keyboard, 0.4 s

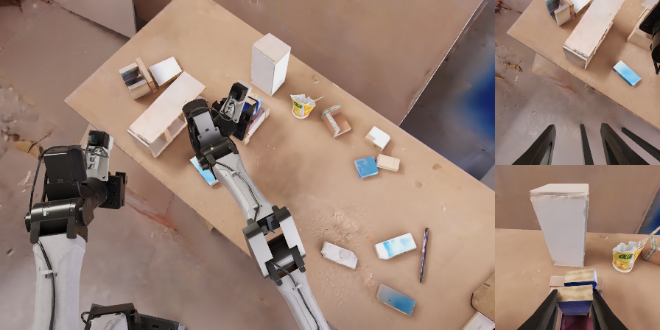R -1 974 541, 53 33 78, 82 2 -57, 36. L -285 855 295, 7 83 56, 99 0 -12, 52. Camera 1060, 0 93 36, 100 0 0

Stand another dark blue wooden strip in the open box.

R> d2 f2 z21
